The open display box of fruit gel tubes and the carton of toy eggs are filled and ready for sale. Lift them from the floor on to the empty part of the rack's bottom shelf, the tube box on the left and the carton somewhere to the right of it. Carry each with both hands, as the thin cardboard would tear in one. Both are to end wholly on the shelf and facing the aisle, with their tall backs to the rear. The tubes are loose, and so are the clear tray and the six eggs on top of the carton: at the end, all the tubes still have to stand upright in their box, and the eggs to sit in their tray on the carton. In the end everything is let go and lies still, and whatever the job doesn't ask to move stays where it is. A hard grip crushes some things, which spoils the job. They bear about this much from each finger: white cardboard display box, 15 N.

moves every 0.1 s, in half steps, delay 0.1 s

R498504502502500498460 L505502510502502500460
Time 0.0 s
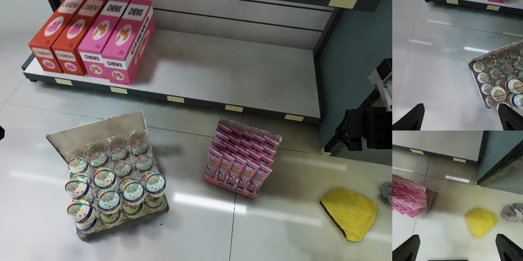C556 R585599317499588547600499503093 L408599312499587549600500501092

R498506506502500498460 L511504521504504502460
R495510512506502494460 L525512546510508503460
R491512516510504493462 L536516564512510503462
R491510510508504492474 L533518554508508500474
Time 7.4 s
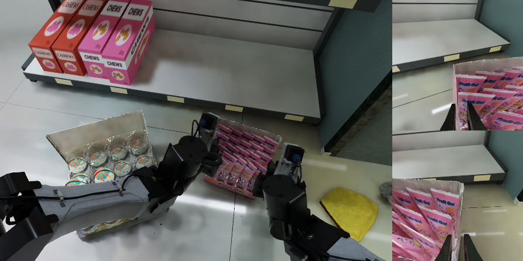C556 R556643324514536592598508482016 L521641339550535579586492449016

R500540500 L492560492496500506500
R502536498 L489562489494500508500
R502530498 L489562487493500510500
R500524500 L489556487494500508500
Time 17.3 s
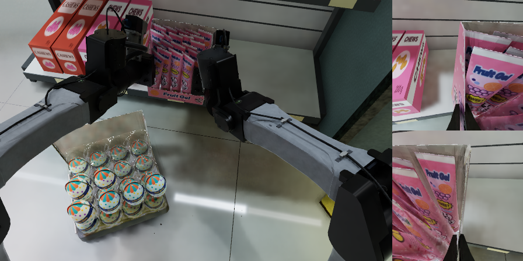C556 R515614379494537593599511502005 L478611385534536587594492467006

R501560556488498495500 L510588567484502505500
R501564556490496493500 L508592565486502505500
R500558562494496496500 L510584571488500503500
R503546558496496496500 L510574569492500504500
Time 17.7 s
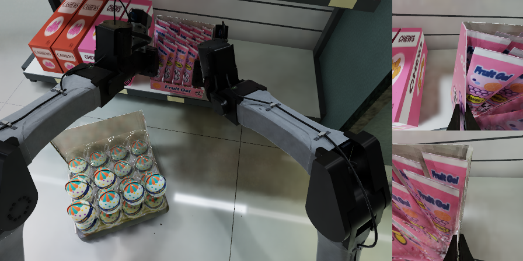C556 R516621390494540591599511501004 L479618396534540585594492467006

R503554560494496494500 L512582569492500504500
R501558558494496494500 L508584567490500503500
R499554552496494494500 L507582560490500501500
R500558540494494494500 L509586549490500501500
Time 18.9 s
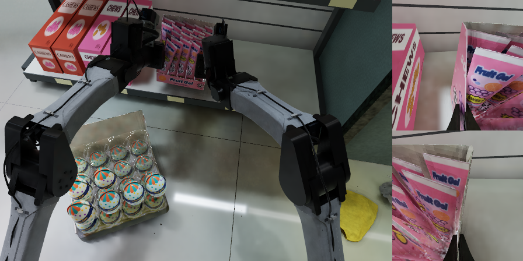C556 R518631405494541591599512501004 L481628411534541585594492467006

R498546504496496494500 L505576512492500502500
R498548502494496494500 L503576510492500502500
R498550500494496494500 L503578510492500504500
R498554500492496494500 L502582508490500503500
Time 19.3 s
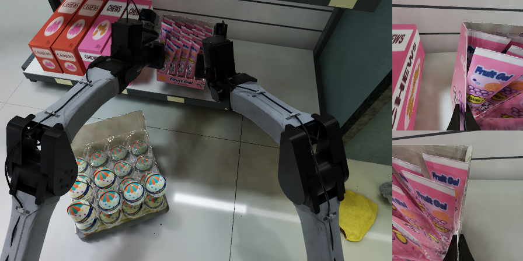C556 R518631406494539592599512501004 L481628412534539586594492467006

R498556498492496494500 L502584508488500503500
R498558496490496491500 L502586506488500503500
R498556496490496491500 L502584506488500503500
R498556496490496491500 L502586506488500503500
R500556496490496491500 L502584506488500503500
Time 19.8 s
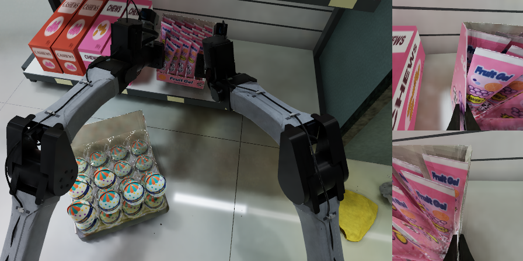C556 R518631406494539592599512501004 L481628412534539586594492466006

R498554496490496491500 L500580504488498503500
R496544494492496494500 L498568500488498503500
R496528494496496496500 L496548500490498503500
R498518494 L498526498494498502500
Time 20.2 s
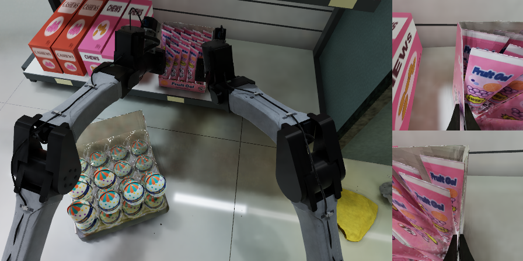C556 R518636407493541591599510503004 L481636413534542584594491467006

R502518494 L500518498
R504518494 L500518498
R502518494 L500518498
R502518494 L500516498
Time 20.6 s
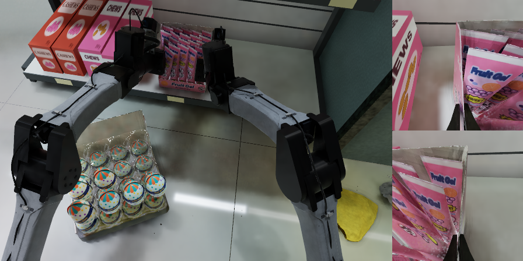C556 R518636407493540591599510503004 L481636413534542584594491467006

R502516494 L500516498
R502516494 L500516498
R502516494 L500516498
R502516494 L500514498
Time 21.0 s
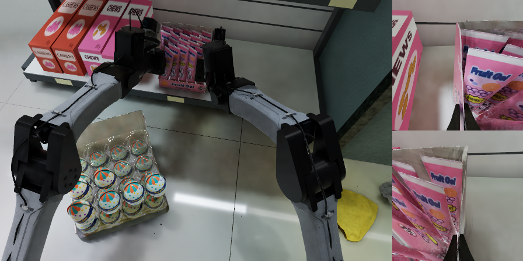C556 R518636406493540592599510503004 L481636413534542584594491467006

R502516496 L500514498
R502514496 L498514498
R502514498 L498514500
R500512498 L498514500
R500512498 L500514500
R500510498 L498514500
R500510498 L498512500
R500510498 L500512500
R502510500 L498512500
R502510500 L498512500498500502508
R500510498 L498510500
R500510498 L500510500
R500510498 L500510500
R502510500 L500510500
R500510500 L498510500
R500510500 L500510500
R500510498 L500510500
R502510500 L500510500
R502510500 L500508500
R500510500 L500508500
R500510498 L500508500
R500510498 L500508500
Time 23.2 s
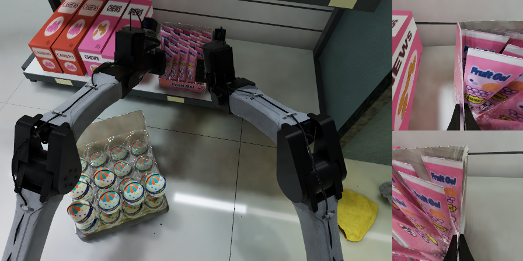C556 R518636406493540591599510503004 L481636413533542584594491467006

R500510500 L500508500
R502506498496500500514 L498504500498500500514
R504502498498500500509 L498502500498500500507
R504466506506502502500 L496470504
R505420518514504505500 L494412506512500495500
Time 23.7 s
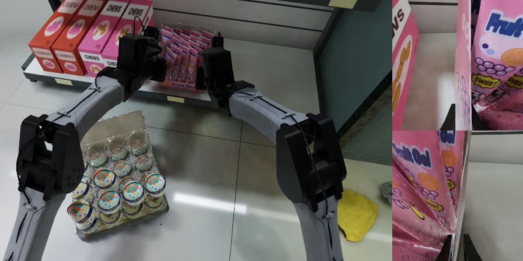C556 R518643403492548587600508505014 L481646411533550580594491467014

R509398511516504505500 L484376505516498493500
R518368509522506507500 L478354505520498493500
R519364513526508507500 L484356507525498491500
R519364519529510510500 L485356511527498490500
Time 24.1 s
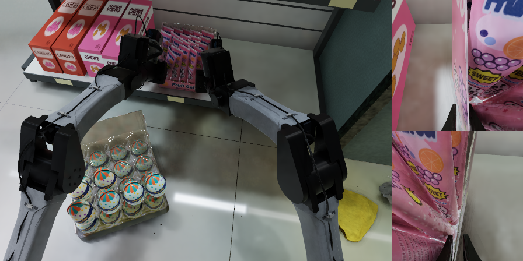C556 R518644400491554583600506507014 L481646409532554577594492466013

R517370523531510510500 L483358511527496490500
R517378523529510510500 L483356513529496490500
R517382523529510510500 L485358513529496490500
R517382523529510510500 L483358513527496490500
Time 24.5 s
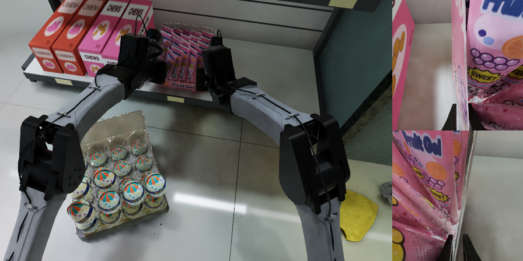C556 R518641401491553584600506507014 L481646409532554577594492466013

R518382493527504510500 L473350488527496490500
R516400461522498507500 L464352464523498491500
R511442451512494503500 L466382456514498493500
R499486440506488498500 L473420442508498496500
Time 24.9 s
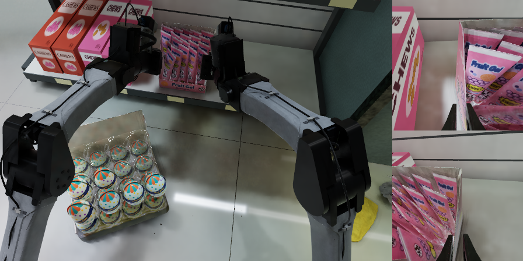C556 R522622397490539592599511506014 L477627407533544583594492467013

R486518429502482496500 L482466427
R479526421500476496500 L487488419
R462512434504470498500 L485478415502502500500
R443502447508464500500 L483464411506504500500
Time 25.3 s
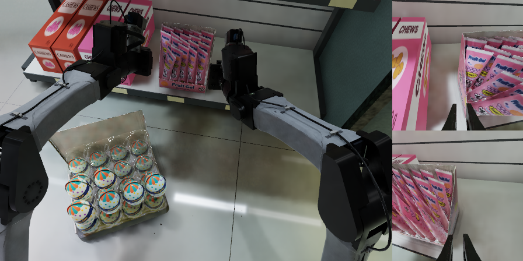C556 R524622387486536592599509512014 L473625397533545583594492467013

R438508458506464500500 L485460417508504502500
R425522476506458498500 L483462419514510509500
R412524493510452497500 L477474417519516517500
R422526495506458496500 L484488433513514517500
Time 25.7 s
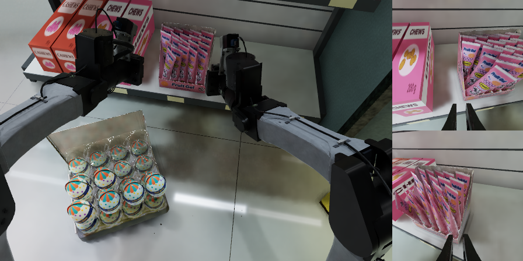C556 R517617384469526592595508530014 L468619383534540585593499463013

R414546501502456494500 L476490434517518521500
R405554511504450494500 L468488430523520525500
R417546509504460496500 L475494440517516521500
R415532511508456496500 L478488437521520521500
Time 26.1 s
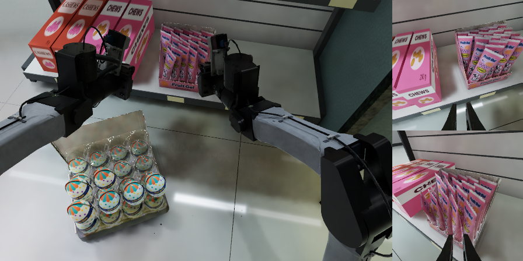C556 R509622385456525586590505544014 L463617375535536586590511458013

R413518515512454499500 L476488428523524525500
R417518513510456501500 L467494414524526529500
R430528506506462498500 L465488412528528532500
R446528501502474498500 L482492437521522523500
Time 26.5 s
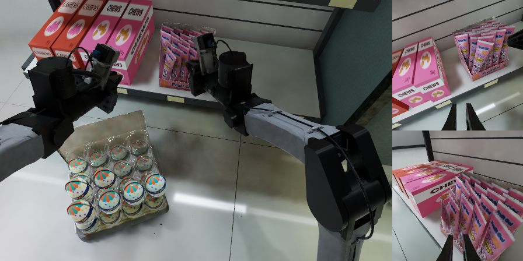C556 R501621387442519579581501559014 L457615364540530587583528452013

R460522502502482500500 L486496439521522523500
R470520502500486500500 L486504437519522523500
R472522502500490500500 L484506439515520521500
R474526502498490500500 L487496445517520519500
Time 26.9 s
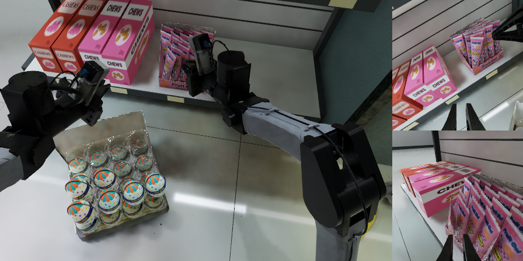C556 R499621387439518577578500562014 L453614356543526586575542449013

R476526505498492500500 L493498452515518517500
R482524503498492500500 L493506453513518515500
R488512501 L496506460509516513500
R492500500 L498508464507514510500
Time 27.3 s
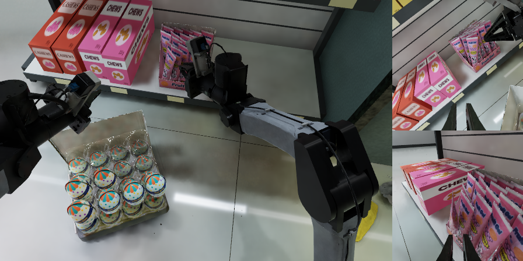C556 R497625388437519575576501564014 L450611351547522585568553449013

R494494500 L502508468506512506500
L500512470504510506500
L500512472504510506500
L498510470504508506500
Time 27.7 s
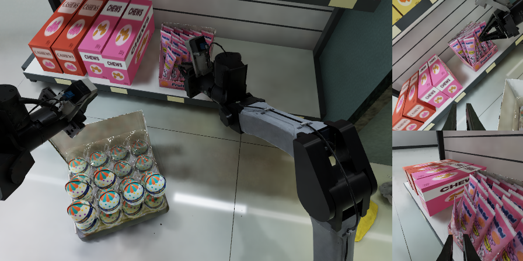C556 R496624388436519575576501565014 L448611348549521584564557448013

L500512472504508504500
L503512478500506502500
L505514484
L505514486
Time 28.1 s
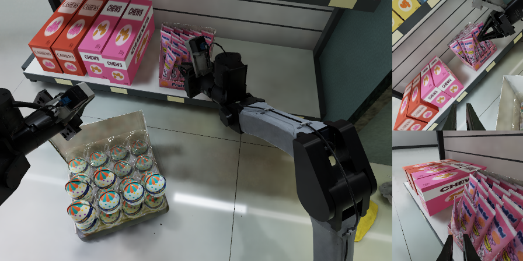C556 R496624388436519575576501565014 L448611347550521584562559449013

L505514486
L505514486
L503512490
L502508494
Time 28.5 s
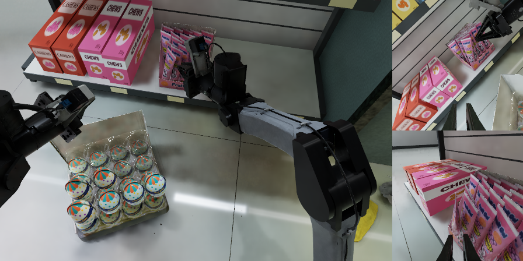C556 R496624387436519575576501565014 L448612346551521583562559447013

L502504496
hold
hold
hold
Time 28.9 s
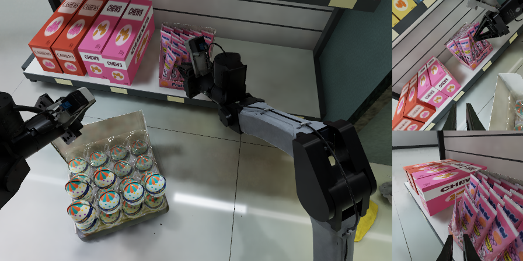C556 R496624387436519575576501565014 L449612345552521583561558447013

hold
R498502502502500504500
R494502506506500506500
R485508511508500508500
R479516515509498511500
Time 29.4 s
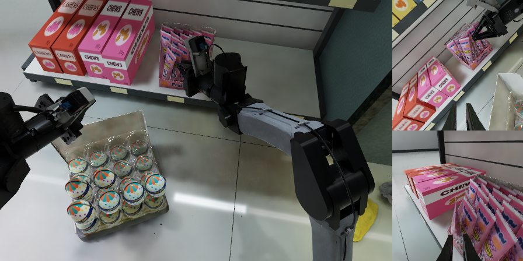C556 R495623389435513575576499565014 L449612345552521583561558447013

R477514519504498508500
R481512519
R487498515
R489496513
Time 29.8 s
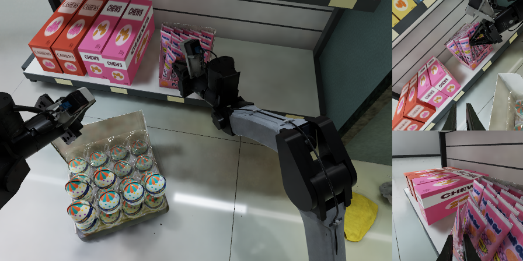C556 R491625392434508575575499566014 L449612345552521583561558447013

R491502512
R489510513
R491510510
R494508508
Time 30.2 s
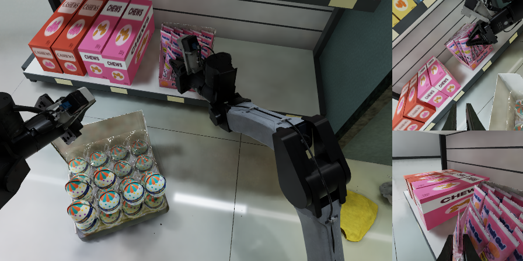C556 R490624394434508575575499566014 L449612345552521583561558447013

R494506508
R496506506
R498508504
R500510502
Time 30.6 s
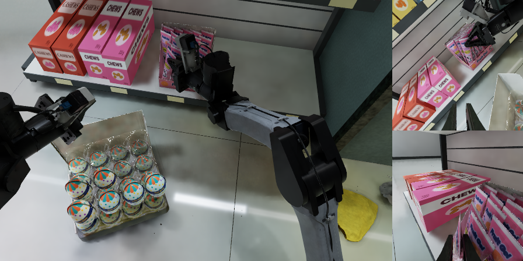C556 R489624395434507574575499567014 L449612345552521583561558447013

R502508500
R502508500
R502508500
R502506500
hold
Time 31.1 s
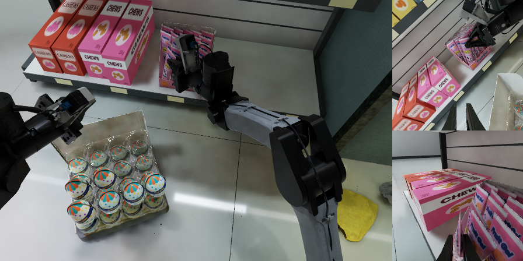C556 R489625395434509574575500567014 L449612345552521583562558447013

hold
hold
hold
hold
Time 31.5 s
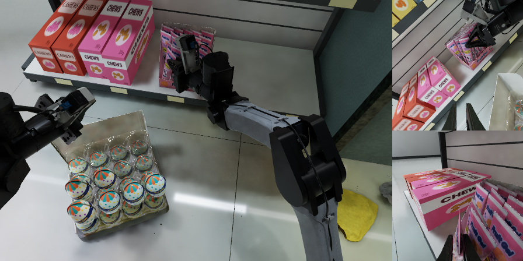C556 R489625395434509574575501566014 L449612345552521583562558447013

R500500500502502500494
R502500500502502500494
hold
hold
hold
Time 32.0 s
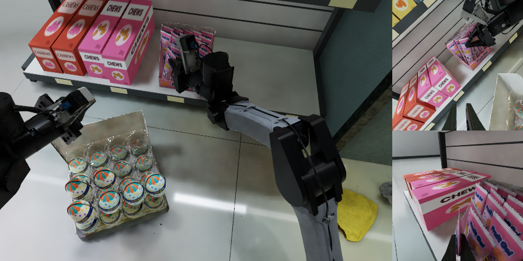C556 R489625395434509575575501566007 L449612345552521583562558447013

hold
R498502500498500498500
R496504502
R492500508492500494500
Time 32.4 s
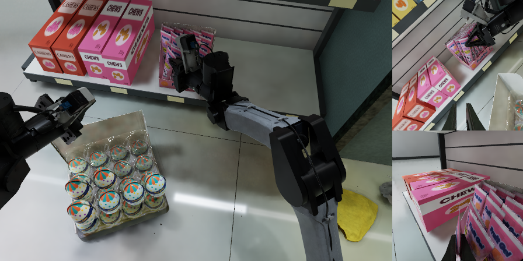C556 R489625395434508575575501566007 L449612345552521583562558447013

R487498511489500489500
R483492517487498487500
R481490521487498485500
R483488521489498485500
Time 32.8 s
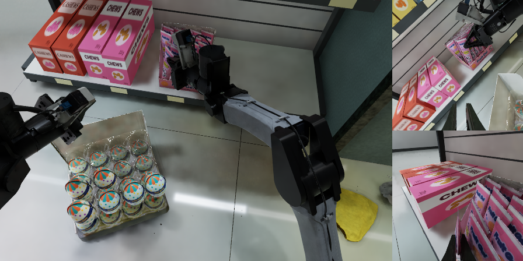C556 R487625397435521573575503566007 L449612345552521583562558447013

R485488519493500488500
R485488517495500490500
R487488517495500490500
R487488517495498490500
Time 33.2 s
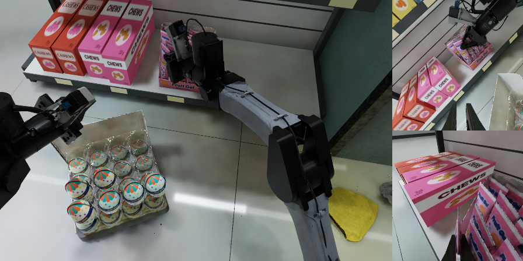C556 R485625399437531571576503565007 L449612345551521583562558447013

R489488513498498492500
R491488510500498494500
R494488508
R494488506
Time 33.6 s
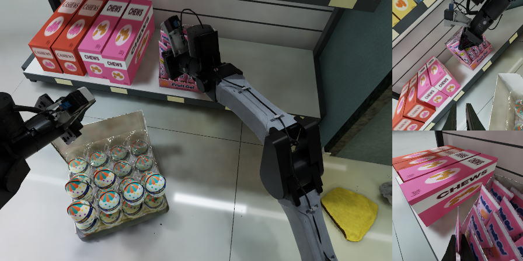C556 R483625401438536570576502565007 L449612345551521583562558447013

R496490504
R498490502
R498490502
R498490502
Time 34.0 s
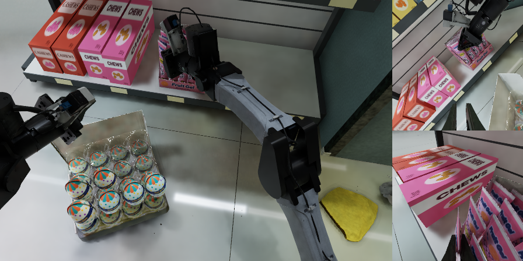C556 R483625401438535570576502565007 L449612345551521583562558447013

R498490502
R498492500
R500492500
R500496500
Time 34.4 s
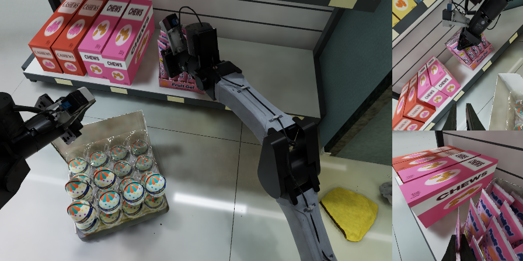C556 R483624401438535570575501566007 L449612345551521583562558447013

R500496500
hold
hold
hold
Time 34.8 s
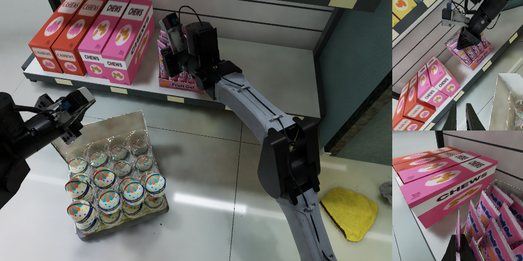C556 R483624402438535570575501566007 L449612345551521583562558447013

hold
R500500500498500500506
R500500500498500500506
hold
R500506500
R500508500
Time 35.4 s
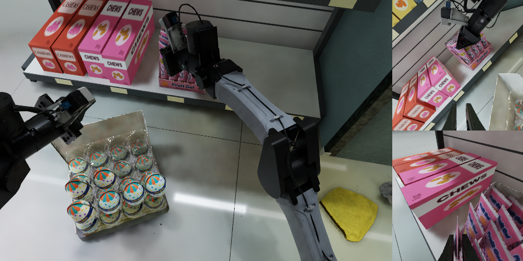C556 R483623402438535570575501566012 L449612345551521583562558447013

R500508500
R502506498
R504502494
R511498489
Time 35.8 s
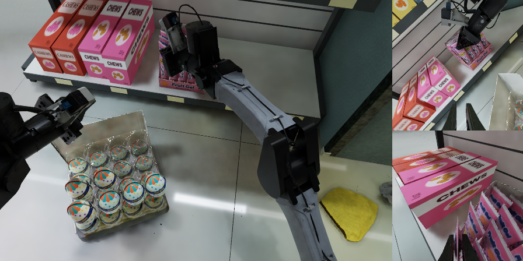C556 R483623402438535570575501566012 L449612345551521583562558447013

R517496481
R528482470
R536454460
R541438446
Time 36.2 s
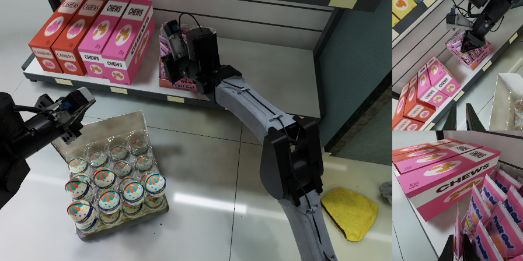C556 R485629398439539569575502566012 L449612345551521583562558447013

R544432436506502502500
R536432424506508502500
R525436415506514502500
R519448423504516502500
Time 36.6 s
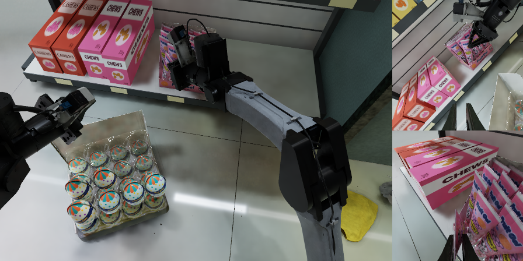C556 R490625388441540570577501564012 L449612345551521583562558447013

R507462416502518502500
R507472412500520502500
R511474409500522502500
R515468411500526502500
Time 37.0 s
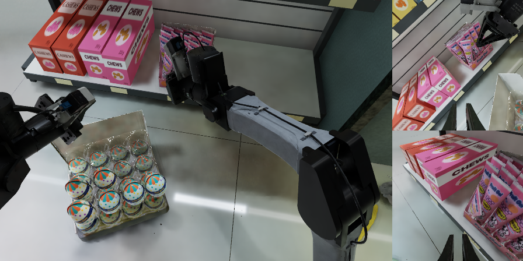C556 R488625374446543572580500560012 L449612345551521583562558447013

R517466413502528502500
R519468413502528502500
R519478413500528502500
R517486415498530502500
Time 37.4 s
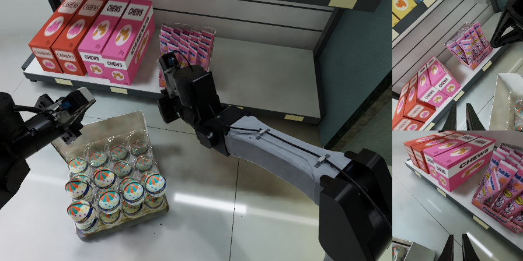C556 R486623359453544576585500553012 L449612345551521583562558447013

R518488429498528502500
R503496442500526502500
R497498454500524502500
R496502462500520502500
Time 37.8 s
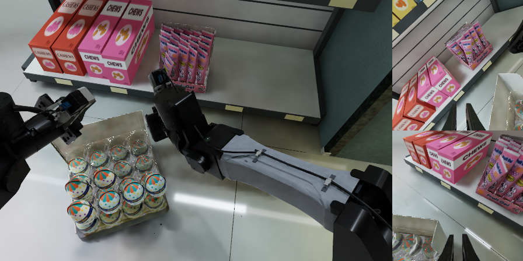C556 R483624348460546579589499545012 L449612345551521583562558447013

R496504474500518502500
R497506484502518502500
R493508488500516502500
R491506489500512502500
